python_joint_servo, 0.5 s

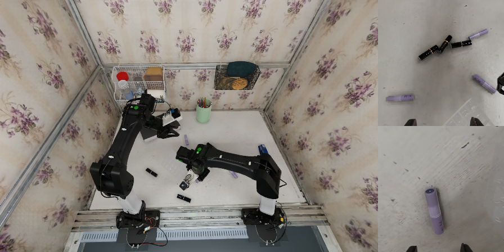R joints 63 110 90 -68 5 -75, 180 16 102, 10 -1 -99, 68 73 6, 38. L joints -11 96 102 -75 46 62, 319 120 295, 12 -76 -64, -99 -14 -1, 42. Camera -135 70 879, 64 -2 -77, -2 -100 1
right.servo_j([1.094, 1.913, 1.571, -1.195, 0.083, -1.303])
right.gripper.move(0.038)
left.servo_j([-0.191, 1.674, 1.781, -1.309, 0.803, 1.076])
left.gripper.move(0.042)

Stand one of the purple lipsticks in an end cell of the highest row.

right.servo_j([1.188, 1.978, 1.582, -1.244, 0.293, -1.361])
right.gripper.move(0.037)
left.servo_j([-0.190, 1.669, 1.778, -1.306, 0.800, 1.073])
